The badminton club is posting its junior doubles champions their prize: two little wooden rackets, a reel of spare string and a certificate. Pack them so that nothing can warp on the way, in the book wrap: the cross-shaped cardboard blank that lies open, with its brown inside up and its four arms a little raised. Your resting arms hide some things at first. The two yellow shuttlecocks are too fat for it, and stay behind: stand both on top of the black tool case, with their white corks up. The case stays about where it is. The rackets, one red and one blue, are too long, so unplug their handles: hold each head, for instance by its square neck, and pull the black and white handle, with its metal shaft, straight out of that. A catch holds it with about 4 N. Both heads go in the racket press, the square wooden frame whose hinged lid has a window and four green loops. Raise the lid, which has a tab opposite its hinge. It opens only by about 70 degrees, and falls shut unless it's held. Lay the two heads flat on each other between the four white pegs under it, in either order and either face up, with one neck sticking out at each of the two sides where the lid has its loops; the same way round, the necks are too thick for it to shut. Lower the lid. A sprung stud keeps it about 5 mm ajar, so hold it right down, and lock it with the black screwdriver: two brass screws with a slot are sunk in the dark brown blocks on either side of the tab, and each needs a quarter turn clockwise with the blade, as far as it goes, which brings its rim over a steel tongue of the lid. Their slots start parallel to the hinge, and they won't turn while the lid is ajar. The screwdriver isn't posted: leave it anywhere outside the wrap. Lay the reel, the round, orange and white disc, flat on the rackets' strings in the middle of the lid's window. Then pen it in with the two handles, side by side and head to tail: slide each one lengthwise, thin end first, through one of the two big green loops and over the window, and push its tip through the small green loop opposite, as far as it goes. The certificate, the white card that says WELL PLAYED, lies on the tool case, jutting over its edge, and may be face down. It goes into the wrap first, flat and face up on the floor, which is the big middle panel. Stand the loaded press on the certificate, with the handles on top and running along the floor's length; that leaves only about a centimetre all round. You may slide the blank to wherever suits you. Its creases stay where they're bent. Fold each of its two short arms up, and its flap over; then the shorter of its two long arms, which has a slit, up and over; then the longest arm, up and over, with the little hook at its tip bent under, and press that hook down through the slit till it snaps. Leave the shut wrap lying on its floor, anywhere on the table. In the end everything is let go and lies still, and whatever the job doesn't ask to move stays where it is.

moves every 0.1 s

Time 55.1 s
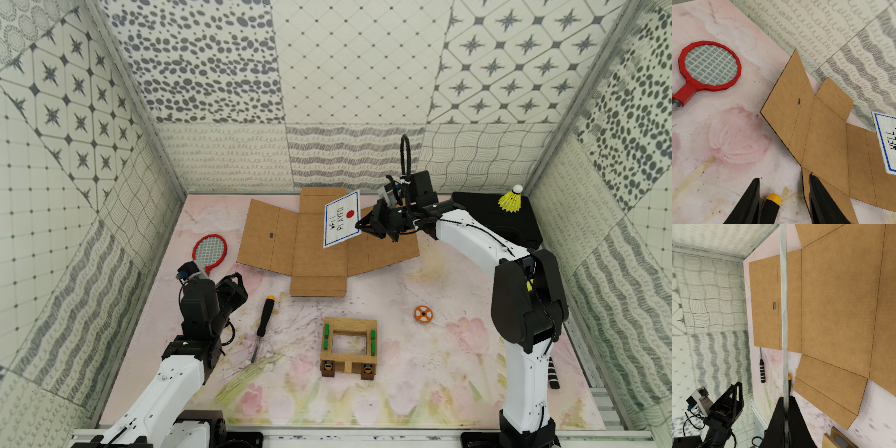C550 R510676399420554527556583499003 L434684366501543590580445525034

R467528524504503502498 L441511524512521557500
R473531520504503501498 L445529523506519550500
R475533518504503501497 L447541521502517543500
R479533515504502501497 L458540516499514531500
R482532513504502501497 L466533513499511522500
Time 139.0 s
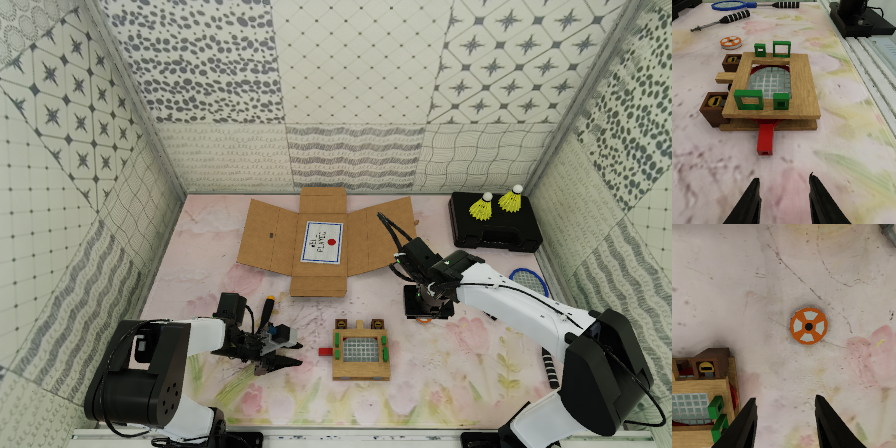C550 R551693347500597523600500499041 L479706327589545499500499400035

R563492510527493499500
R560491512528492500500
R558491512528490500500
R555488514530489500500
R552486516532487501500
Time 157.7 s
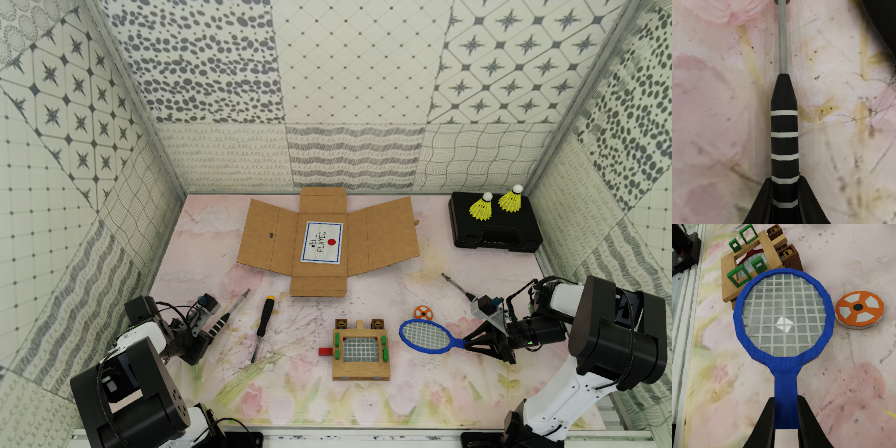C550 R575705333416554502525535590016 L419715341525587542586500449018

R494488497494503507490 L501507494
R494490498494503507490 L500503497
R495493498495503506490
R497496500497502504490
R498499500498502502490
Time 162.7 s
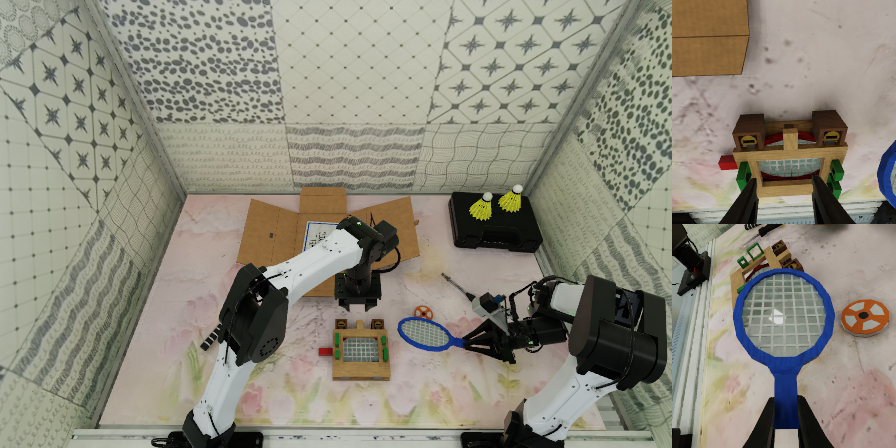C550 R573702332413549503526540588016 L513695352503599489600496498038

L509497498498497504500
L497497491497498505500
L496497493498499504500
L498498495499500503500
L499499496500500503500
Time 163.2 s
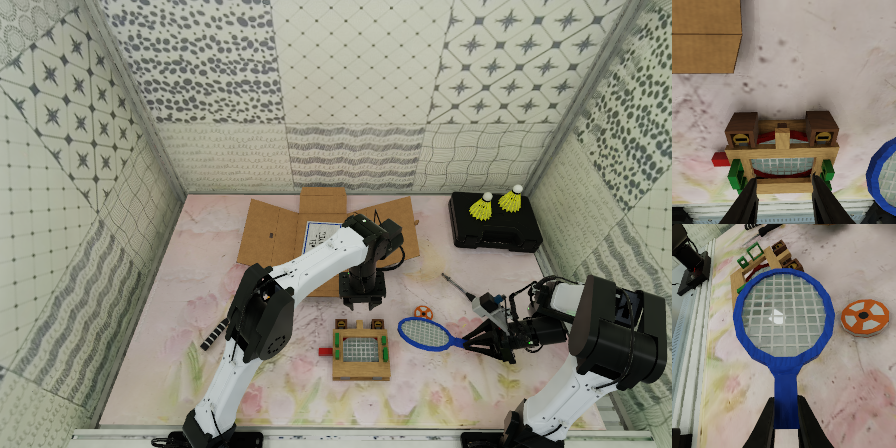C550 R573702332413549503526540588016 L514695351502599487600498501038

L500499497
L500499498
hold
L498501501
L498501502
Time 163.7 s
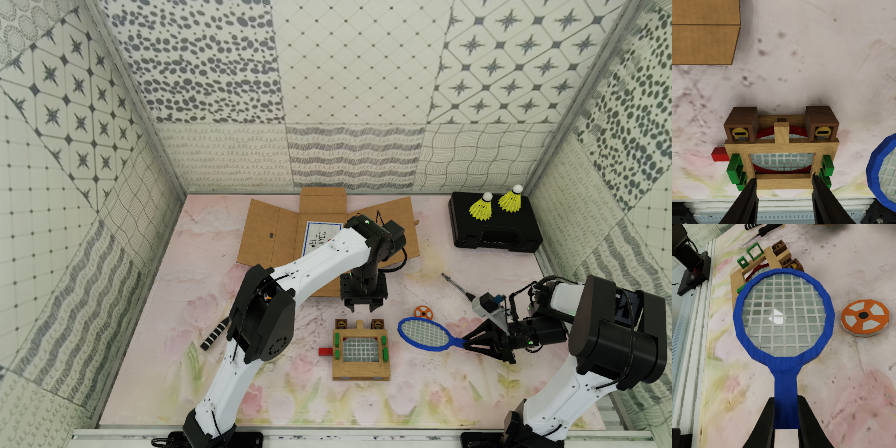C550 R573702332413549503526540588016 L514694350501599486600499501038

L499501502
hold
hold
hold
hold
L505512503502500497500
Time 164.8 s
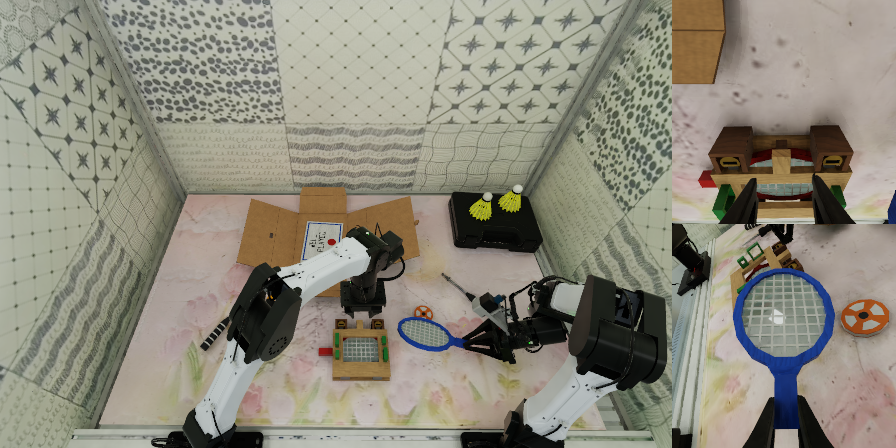C550 R573702332413549503526540588016 L514703350501599488600499501038

L500513496500500499500
L500510497
L502506498
L501506497
L501505497
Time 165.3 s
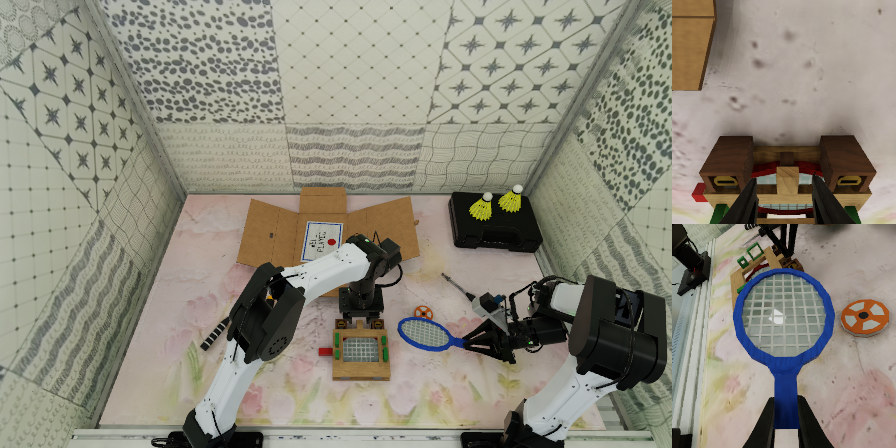C550 R573702332413549503526540588016 L513709349500599486600501501038

L501506497501500499500
L502505497
L502503498
L501503497
L501501498
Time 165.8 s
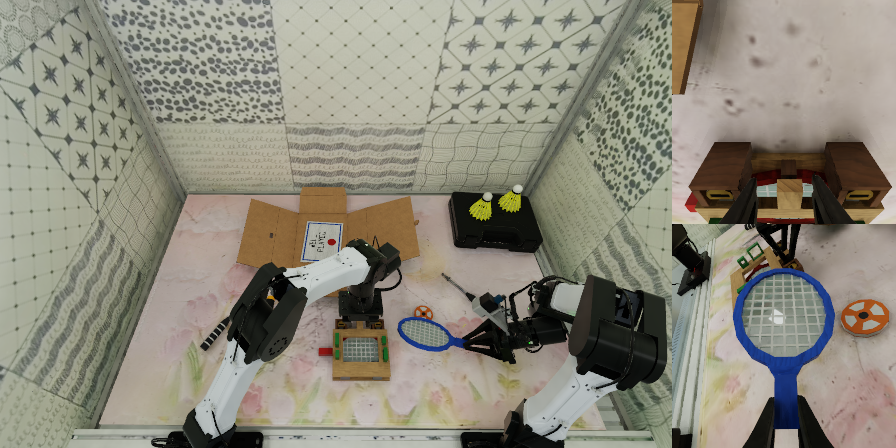C550 R573702332413549503526540588016 L513711348499599486600501501038

L502499499
L501498499
L501498499
L501498498
L501497499
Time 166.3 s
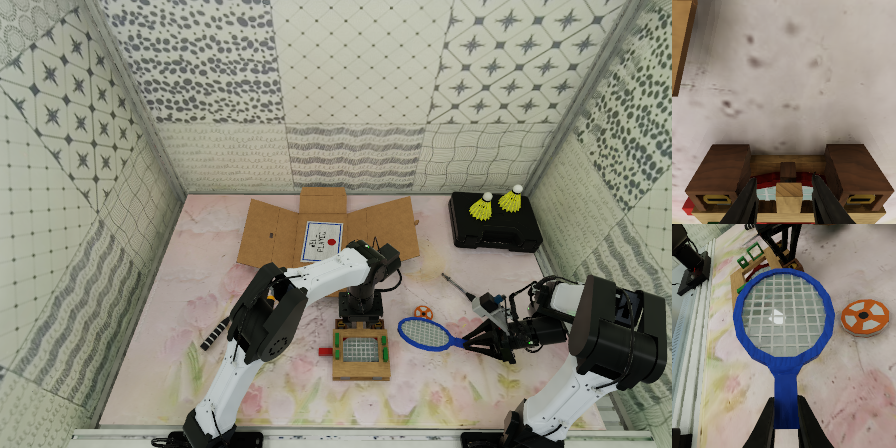C550 R573702332413549503526540588016 L513712348499599486600501501038

L501496499
L501495501
L501495501
L501494501
L500495501
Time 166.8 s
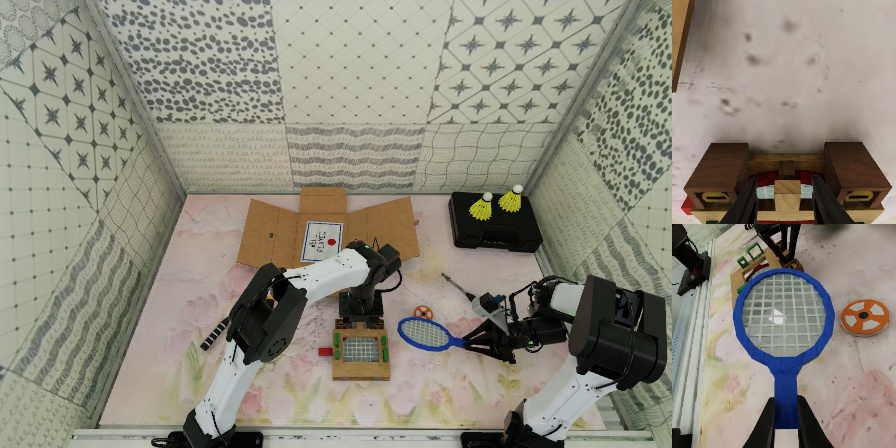C550 R573702332413549503526540588016 L513711348500599487600500501038

L500497500
hold
hold
L500501500499500500495
L500501500499500500495
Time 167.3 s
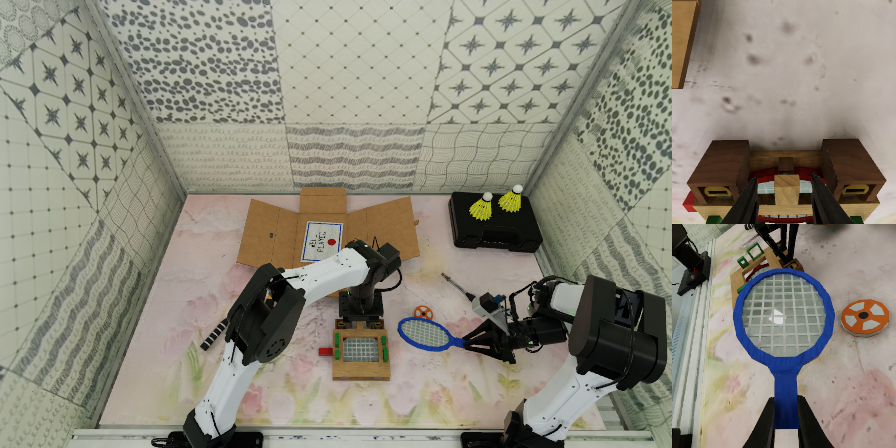C550 R573702332413549503526540588016 L513711348501599488600499501036

L500501500499500500495
L500501500499500500495
L500501500499500500495
L500501500499500500495
L500501500499500500495
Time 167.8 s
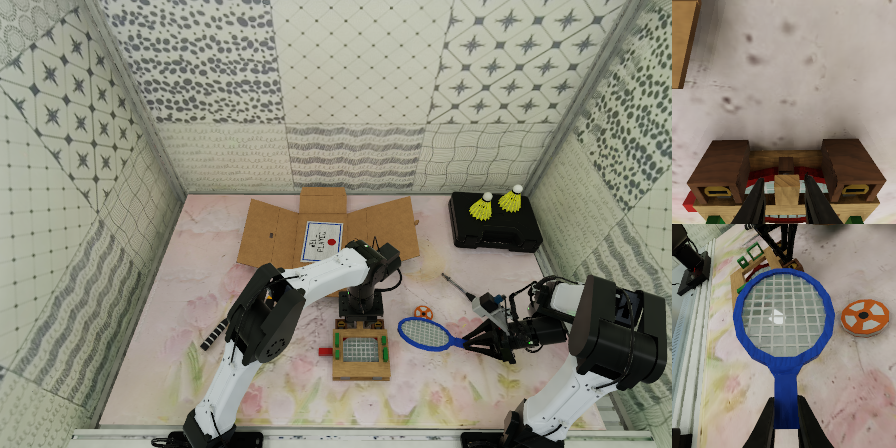C550 R573702332413549503526540588016 L513711348501599488600499501027

L500501500499500500495
L500501500499500500495
L500501500499501501495
L500501500500501501495
L500502500500500500495
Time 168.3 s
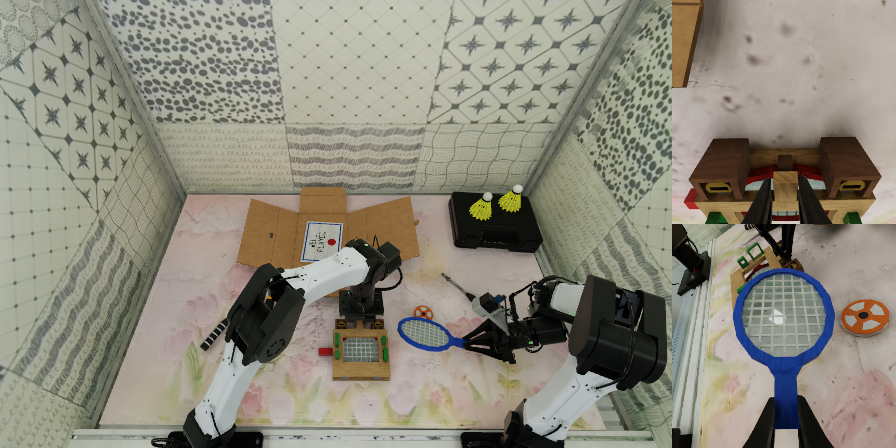C550 R573702332413549503526540588016 L513710348501599488600499501018

L499504499499500501495
L499504499499500501495
L499504499499500501495
L499504499499500501495
L499504499499500501495
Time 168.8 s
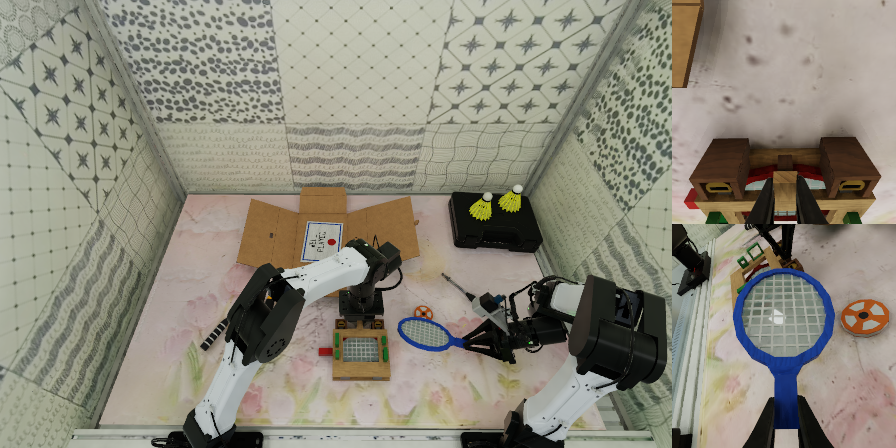C550 R573702332413549503526540588016 L513710348501599488600499501016

L499504499499500501508
L499503499
L499503499
L499503499
L499503499
L499502499
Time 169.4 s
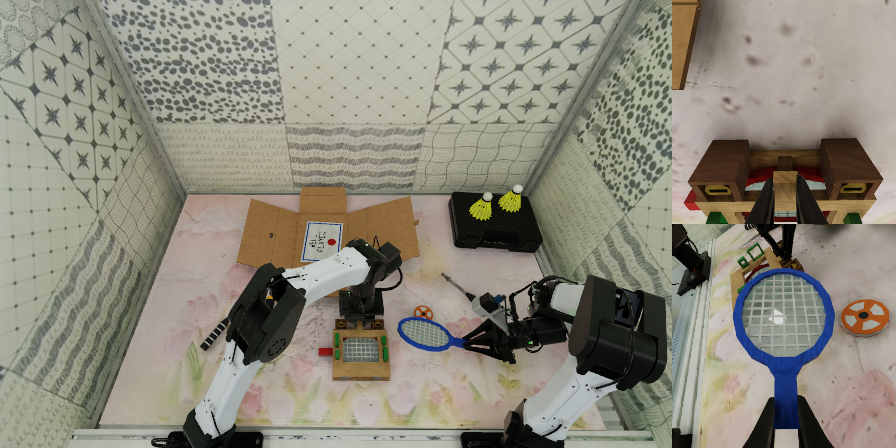C550 R573702332413549503526540588016 L513710348500599487600500501016

hold
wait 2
L500496508510498500500
L502491516520497501500
L501480514527496500500
L502466512533496500500
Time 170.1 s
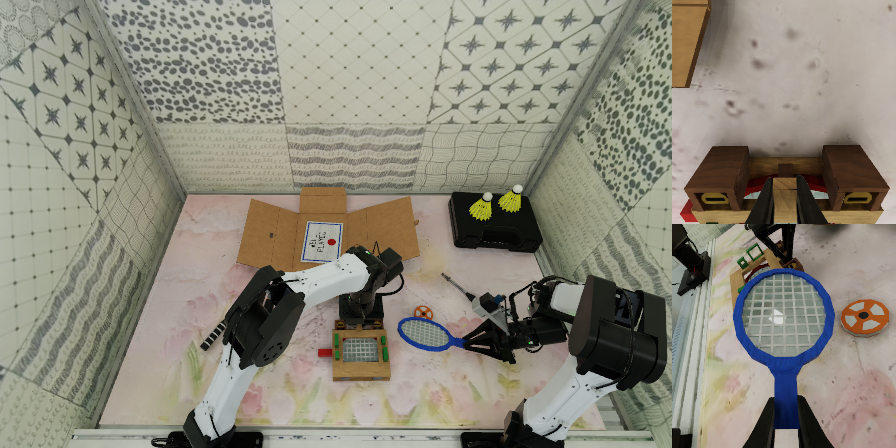C550 R573702332413549503526540588016 L513711348499600498600501502016

L501458509536496499500
L501455506536496499500
L501455503536497498500
L501454501536497498500
L500455498535496497500
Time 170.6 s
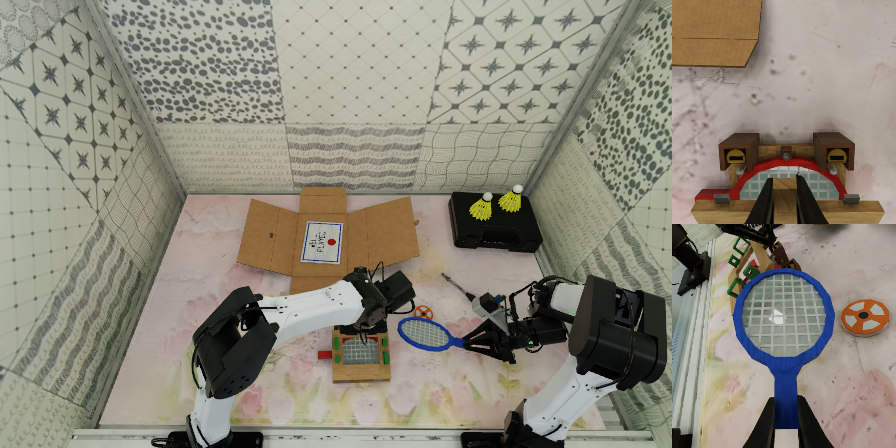C550 R573702332413549503526540588016 L512701345497594534600502503016

L500455496535496497500
L499456492535496497500
L498457490535496496500
L498461485532498496500
L498465482530499496500
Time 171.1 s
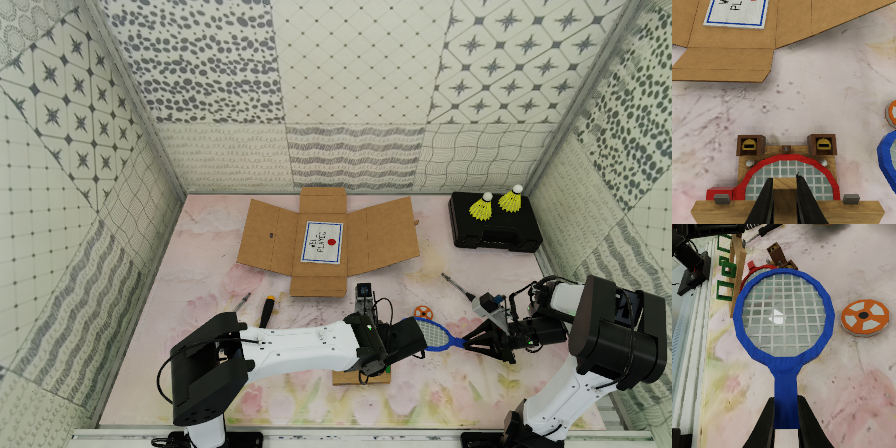C550 R573702332413549503526540588016 L513692338497575566600502503016

L499470478527500497500
L501475475525502497500
L501480478521502497500
L501484480517502498500
L500488488510501497500
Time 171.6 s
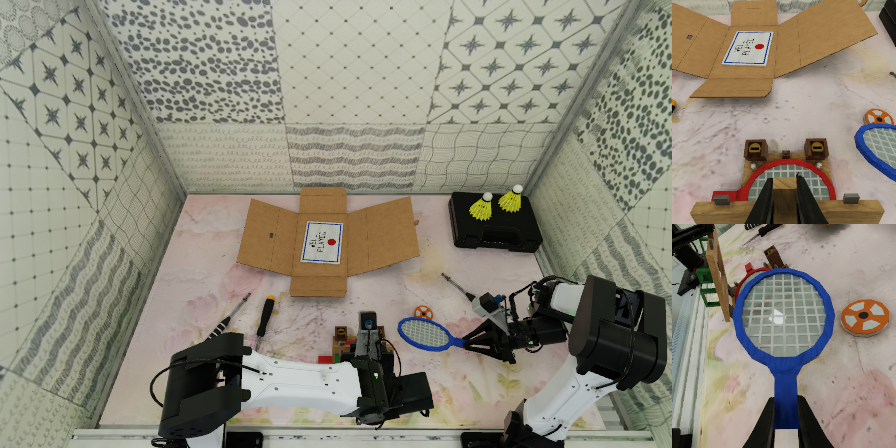C550 R573702332413549503526540588016 L513686330499555584600501501016

L499491493506501498500
L498493498503500498500
L498493499
L498493499
L498493499
L498493499
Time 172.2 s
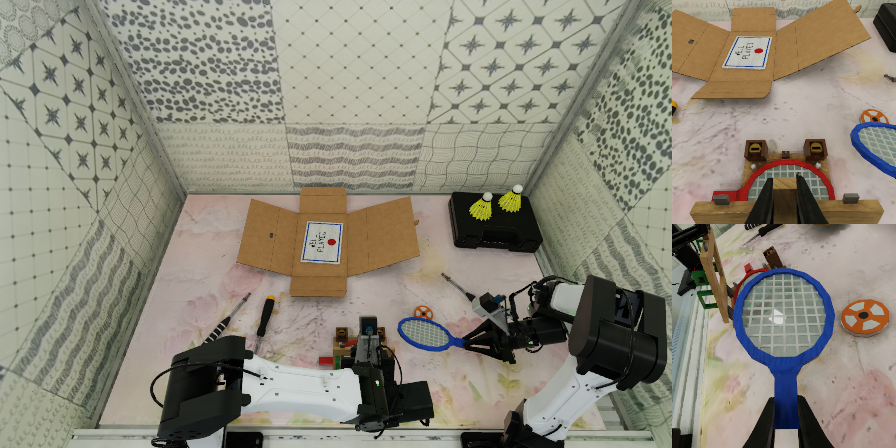C550 R573702332413549503526540588016 L514686328500552586600501500016

L498494500
L498494500
L499494500
L500494501
L501494501
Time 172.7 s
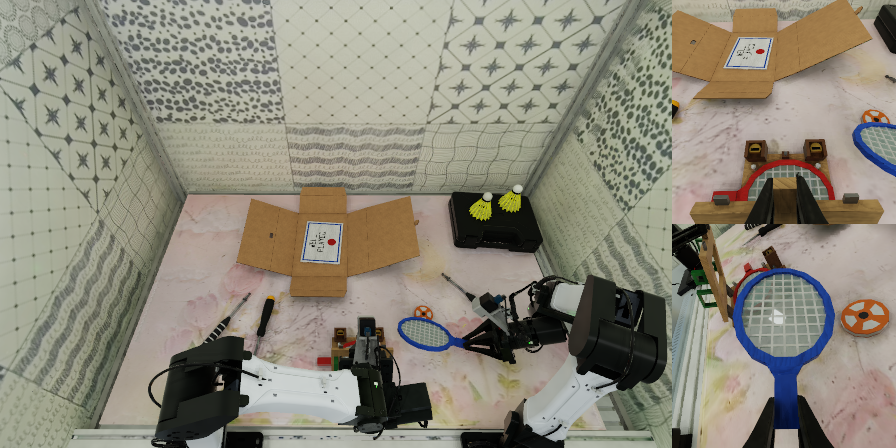C550 R573702332413549503526540588016 L513686328499551586600500500016

L501495501
L502496501
L502497501
L502497501
L503497501
L503498501
L503498501
L503498501
L502498501
L502498501
L502498501
L502498501
L502498500
R492504511509499499490 L500497500503499499500
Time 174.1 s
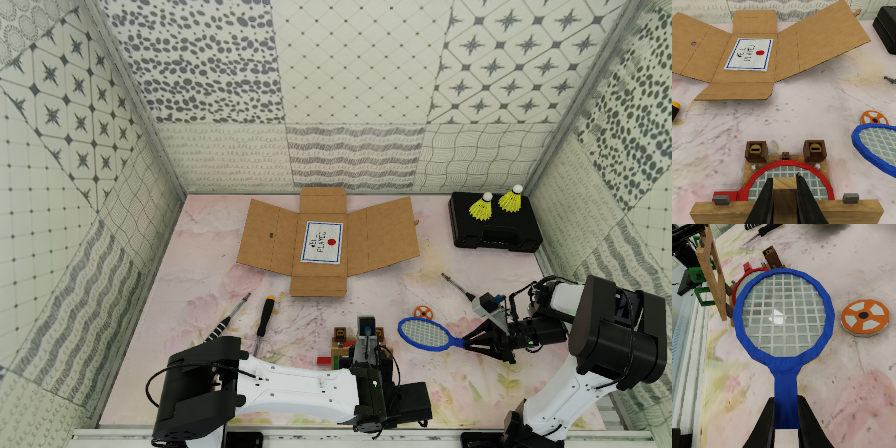C550 R573702332413550503526540588016 L513685328500551586600500500016

R484508522519498497490 L498496500506498498500
R469508523526493496490 L497498497508498499500
R458505523531490496490 L497500495509499500500
R451501517529488497490 L497502493509500501500
R449499514526489498490 L497505492508500502500
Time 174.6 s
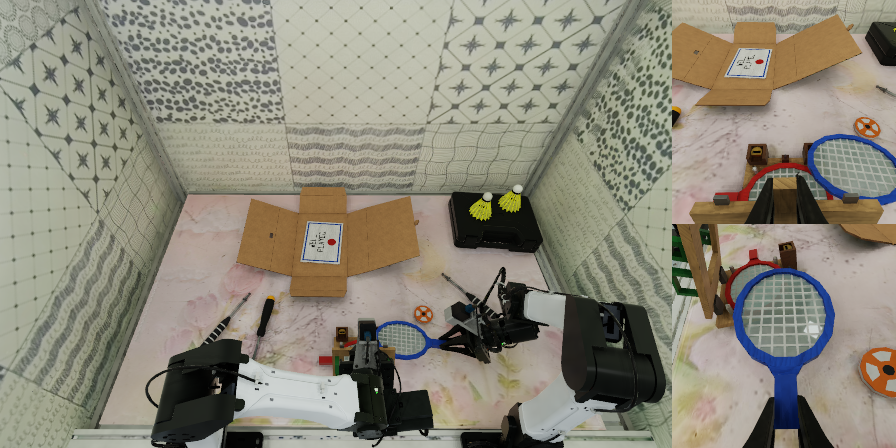C550 R558705333417555501511515598016 L513682327501546589600498500016

R454498511520492499490 L496507493507499503500
R459498509515495499490 L496509494506499503500
R466498510511499498490 L496509497505499504500
R470497510510501497490 L496508498504499504500
R476499506508501497490 L496508499503499504500
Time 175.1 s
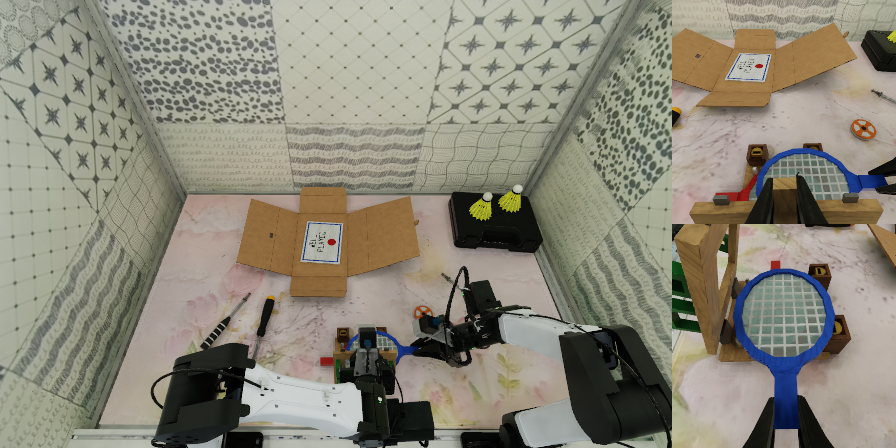C550 R542705329419558497500504600016 L514682325501542591600497500016

R481502502508500498490 L496507499503499504500
R487504501506501498490 L496507500503500504500
R491504501506500499490 L496506500503500504500
R495502505506501500490 L496506500502500504500
R496499508506501501490 L496505501502500503500
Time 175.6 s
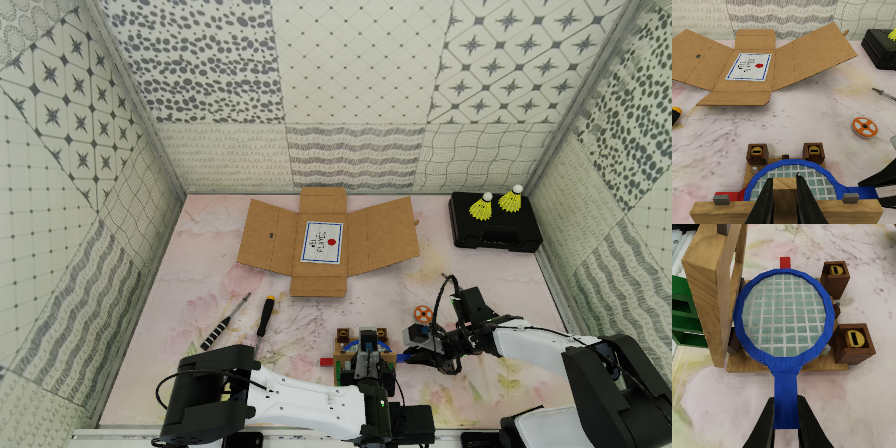C550 R539707326421561497499504600016 L514684324501542591600498500016

R496497508506500502490 L496503502502499502500
R495496508506500502490 L496502502
R495496508506499502490 L496502501
R495496508506499502490 L497502500
R496497506505499502490 L498502500
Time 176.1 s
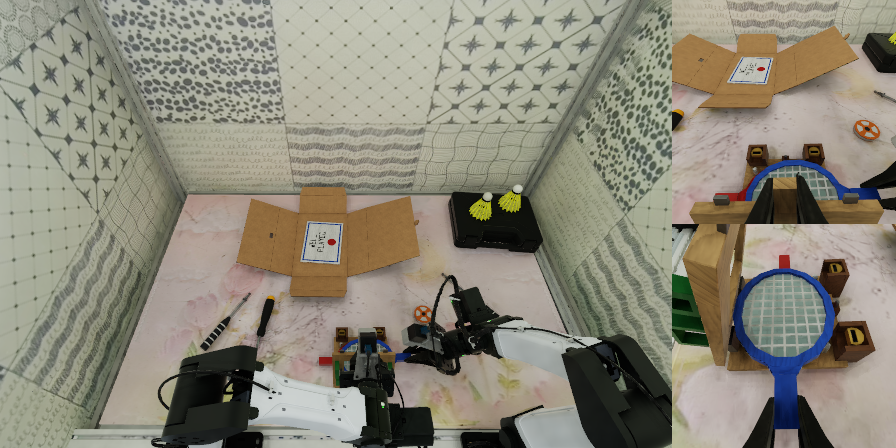C550 R539707326421562498500503600016 L513684325501539592600499500016

R497497505504500502490 L498502500
R498498504503500502490 L499502500
R499498504 L500502499
R499498503 L500502499
R499498502
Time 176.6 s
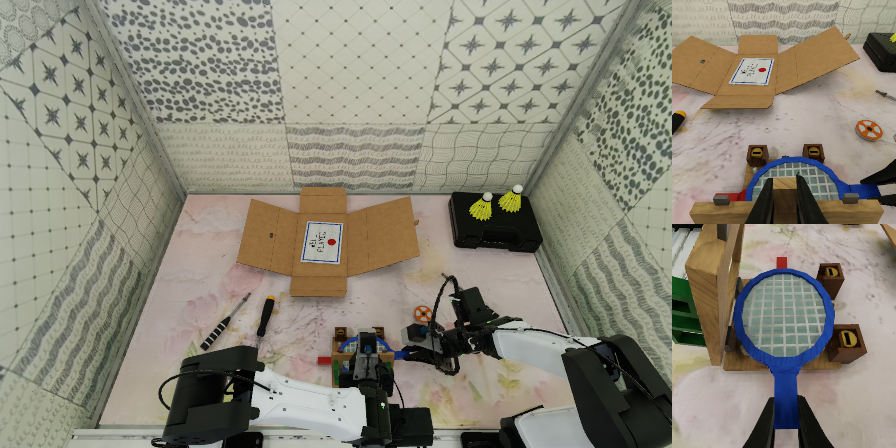C550 R538707327421561500499499600016 L513684325500539592600500500016

hold
hold
hold
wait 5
R499503499499500500490
R497507498498500500490
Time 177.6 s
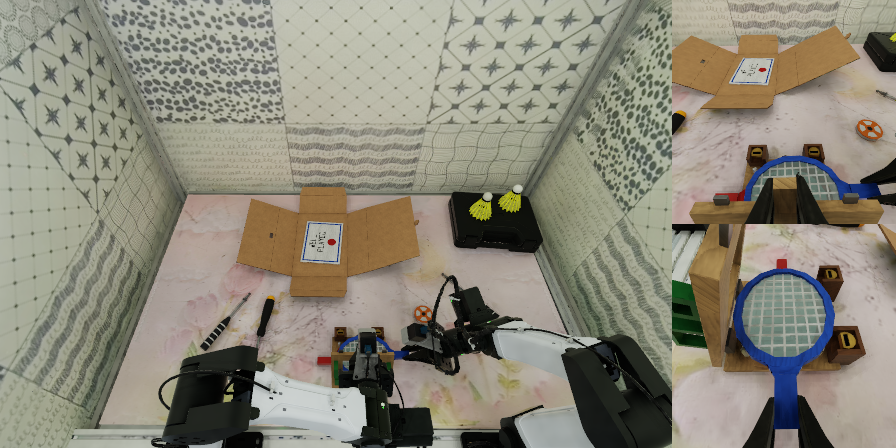C550 R538707327420560500499499600016 L513684325500539592600500500016

R498510499
R499514498
R498513497
R497512496498500498490
R499514494497501499490
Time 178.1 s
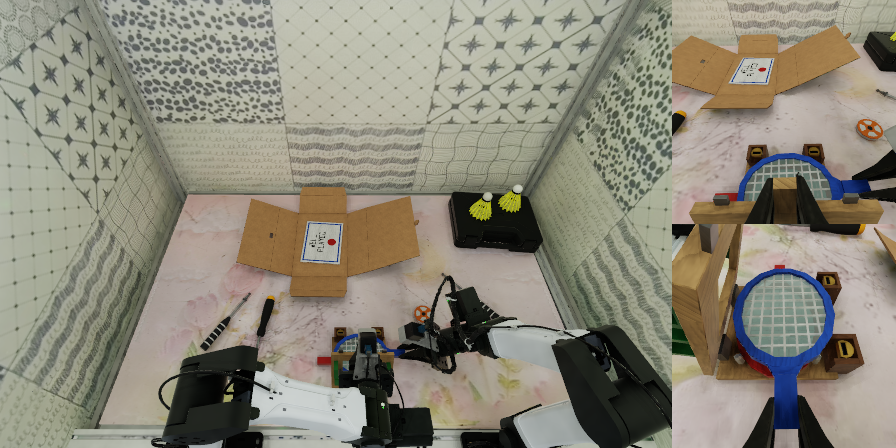C550 R536707328418558500498498600016 L513684325500539592600500500016

R501517495497501501490
R502518496497501503490
R501515497499501505490
R500510499500500506490
R501505500501501504490
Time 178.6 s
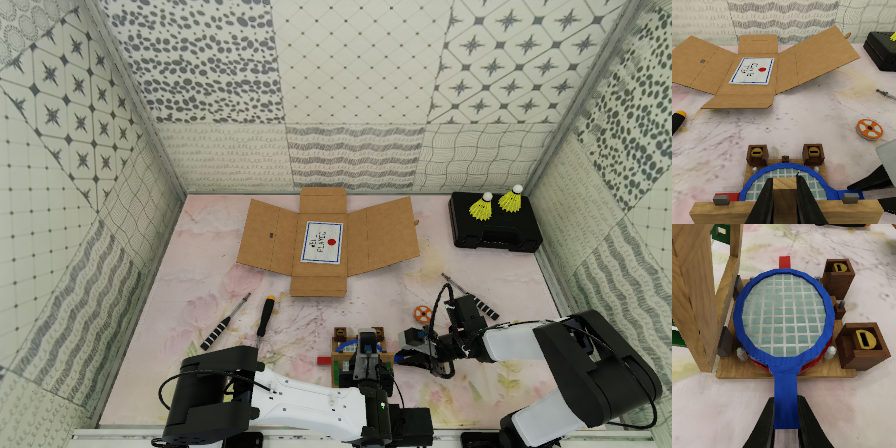C550 R535713327416554498498501600016 L513684325500539592600500500016

R501503500
R501502499
R502503498
R502503498
R502503498
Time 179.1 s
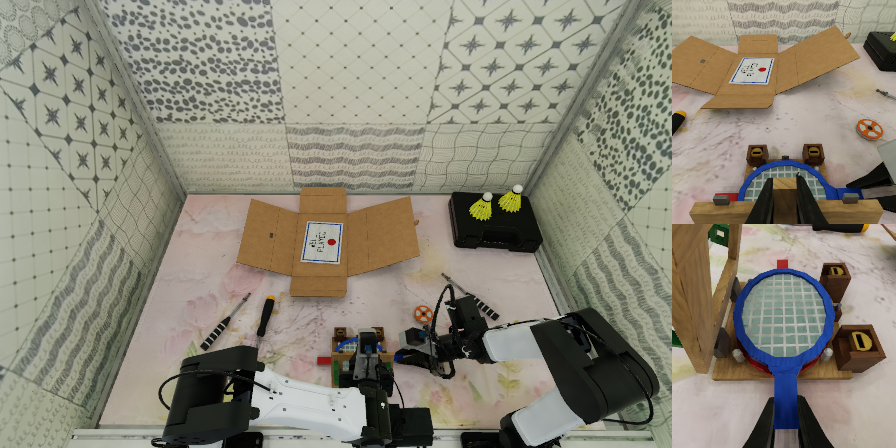C550 R535713327415553499499500600016 L513684325500539592600500500016

R502503498
R501502498
R501502498
R500501498
R500501499
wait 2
R500501500500499500518
R500501500500499500518
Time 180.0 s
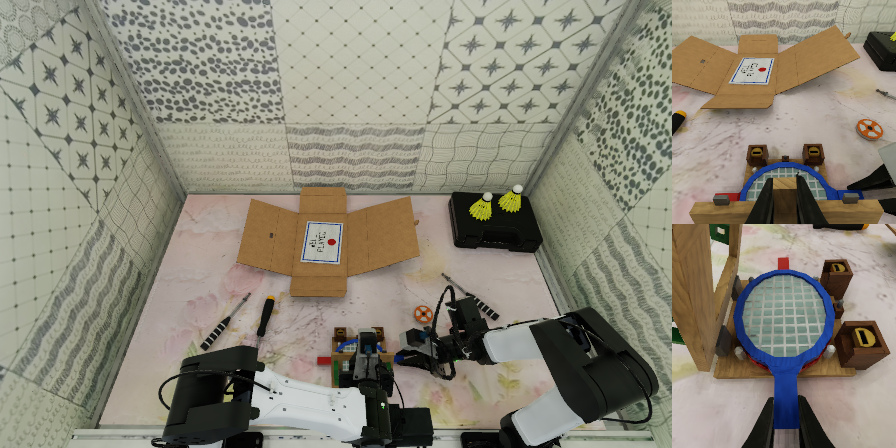C550 R536713327415553498499501600024 L513684325500539592600500500016

R500500500500499500516
hold
hold
hold
hold
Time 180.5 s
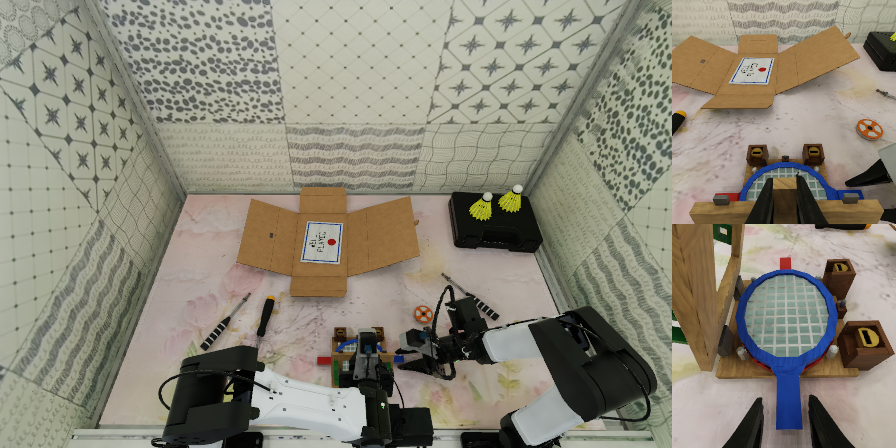C550 R535713326415553498498502600032 L513684325500539592600500500016

hold
R515491501
R530481501
R532479500
R524482492
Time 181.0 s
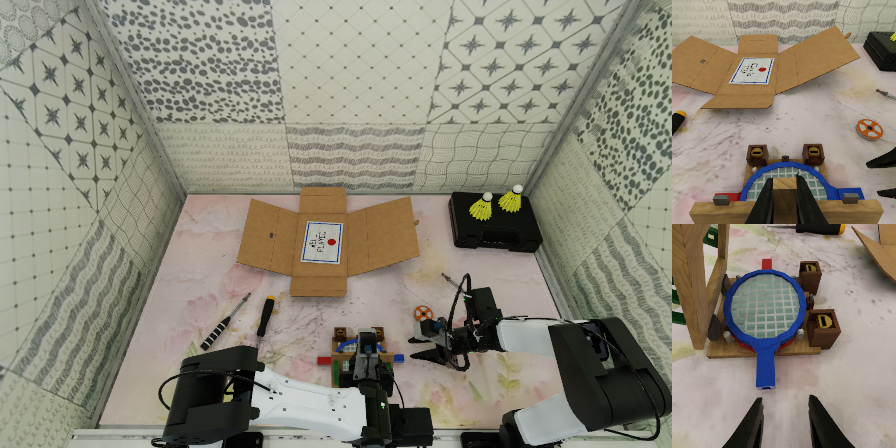C550 R543709331415553504503498600032 L513684325500539592600500500016

R515491483497496500500
R512495483496497500500
R510493488497498500500
R508492493
R507492494
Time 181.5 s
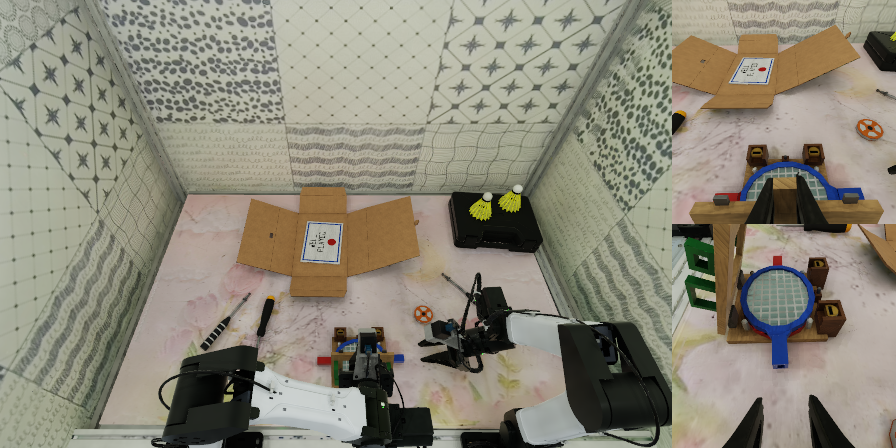C550 R549706329416554500500500600032 L513684325500539592600500500016

R507492494
R506493494
R504495494
R501496494
R500497494
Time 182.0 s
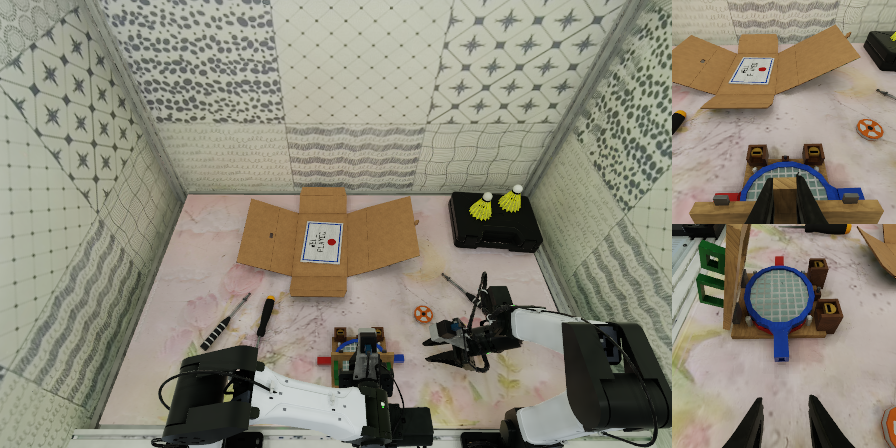C550 R551705328416554500499499600032 L513684325500539592600500500016

R499498495
R499498496
R499498496
R499498497
R500498498
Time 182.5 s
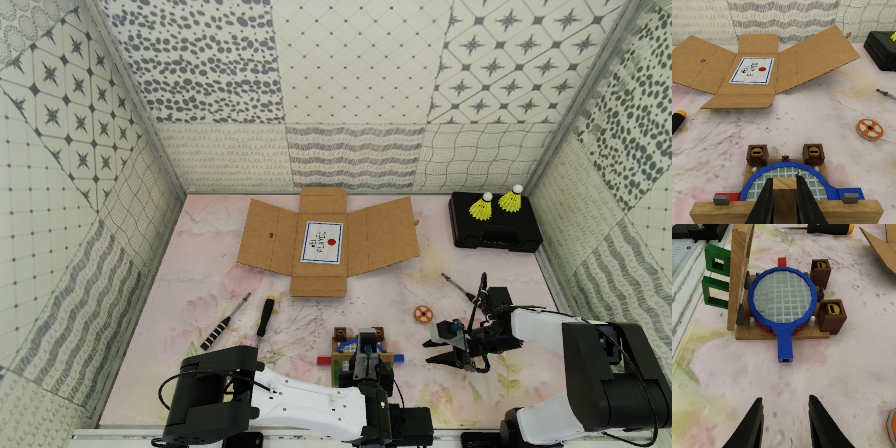C550 R551705328415553499499501600032 L513684325500539592600500500016

R500498498
hold
hold
hold
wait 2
L503509500490503502500
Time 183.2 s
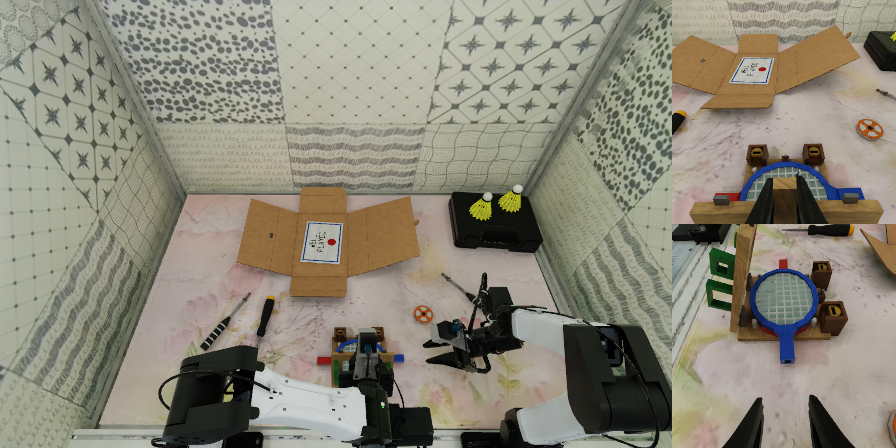C550 R550704327415553498499501600032 L513684325500540592600500500016

L507517501481506504500
L505521506474506504500
L504523508471506503500
L503524509470506503500
L503525508470506502500
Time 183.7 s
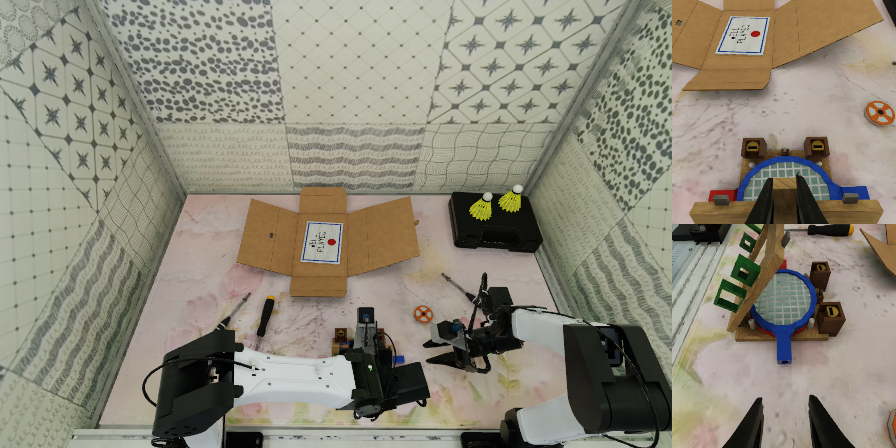C550 R550704327415553498499501600032 L513688331500561579600500499016

L502525508471506502500
L501525509471506503500
L499525511472506503500
L499524515473505503500
L497523518475503504500
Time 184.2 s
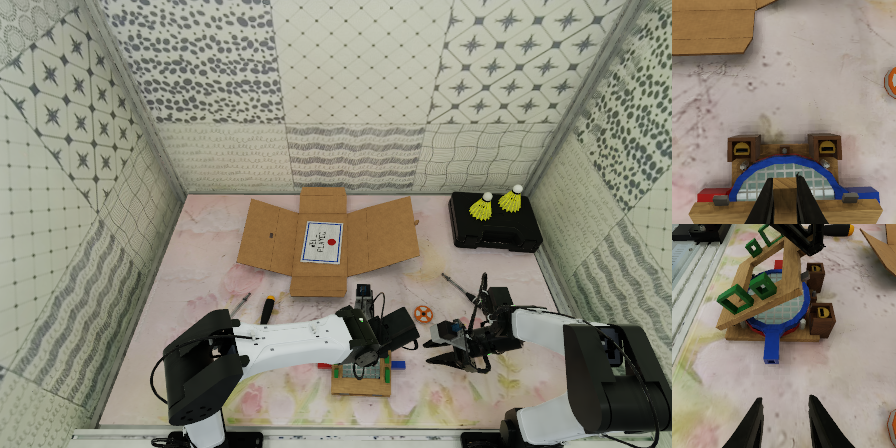C550 R550704327415553498499501600032 L513698337504589546600497496016

L496522519476503504500
L495520523479502504500
L494518526481501504500
L495517530483501504500
L496517530485501504500
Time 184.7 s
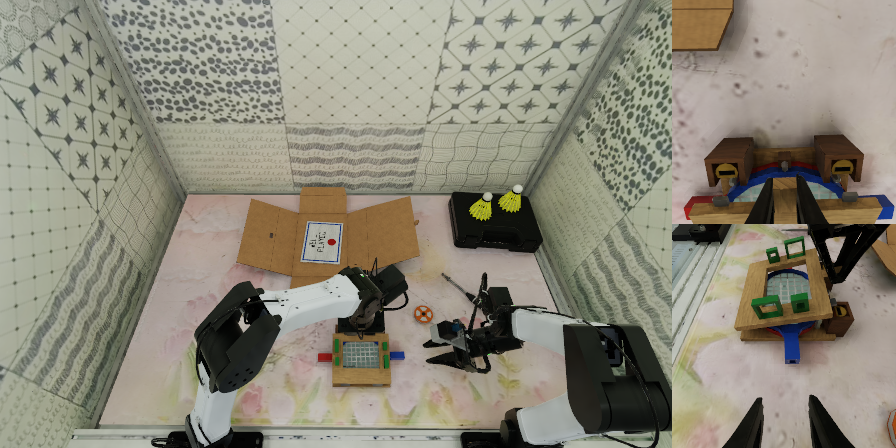C550 R550704327415553498499501600032 L514707345504599515600496499016

L496516525488501504500
L495514520490501504500
L495509513495502504500
L494504510499502504500
L494501508502502504500
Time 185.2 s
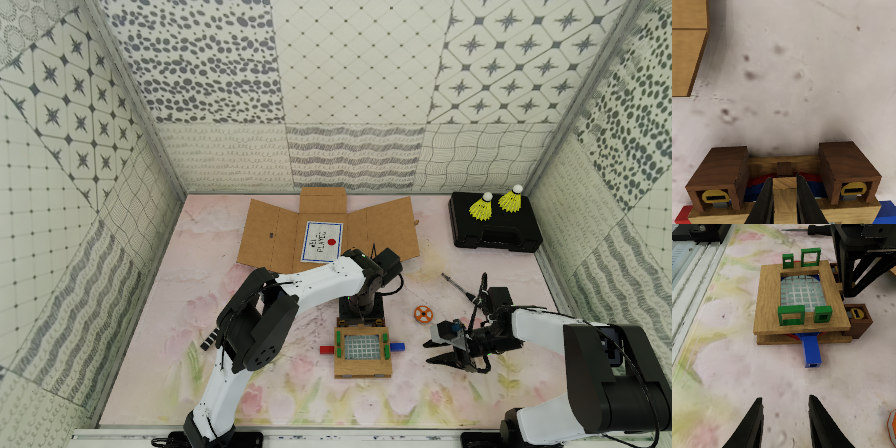C550 R550704327415553498499501600032 L514711350504600502600496500016

L494500509503502504500
L494500510504502504500
L494500510504501504500
L494500509504501504500
L494501507503500504500
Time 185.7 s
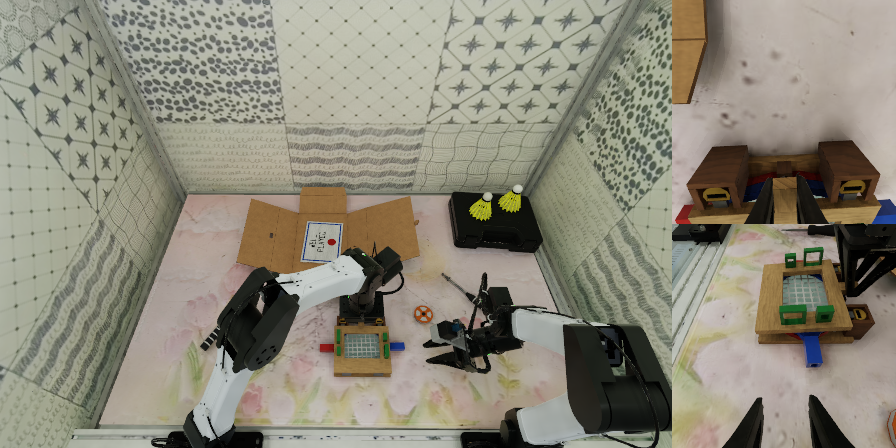C550 R550704327415553498499501600032 L514711351504600502600496498016

L494501506503500503500
L494502504502500503500
L494502503502499503500
L495502503502499503500
L495502503
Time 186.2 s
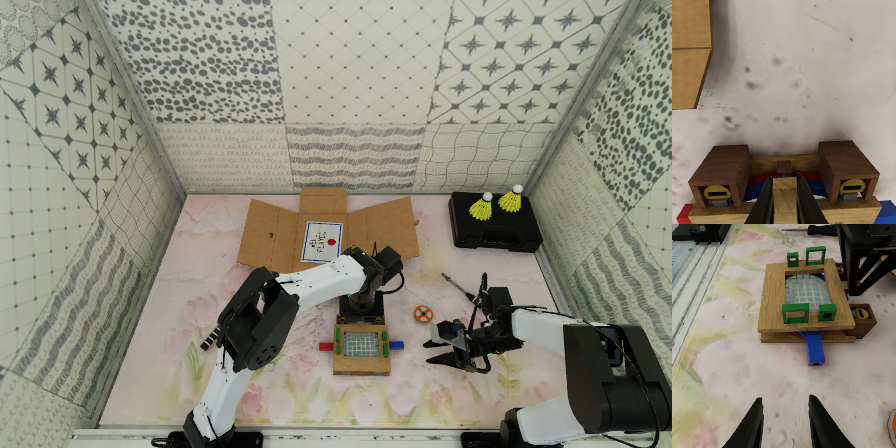C550 R550704327415553498499501600032 L514710352503600504600497498016

L496502502
L497502501
L498502499
L499502499
L499502498
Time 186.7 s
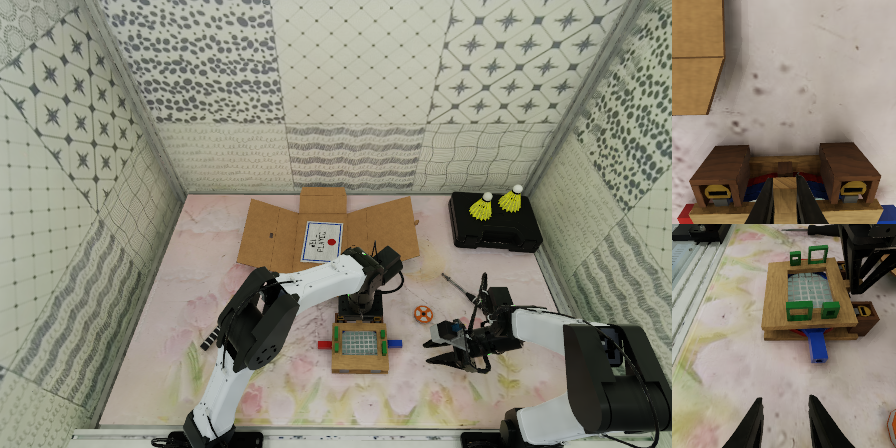C550 R550704327415553498499501600032 L513711352501600505600499498016

L500502498
L500501498
L500501498
L500501498
L500501498
L500501498
L500501498
L500501498499500500531
L500501498499500500531
L501500497499501499518
L502500497
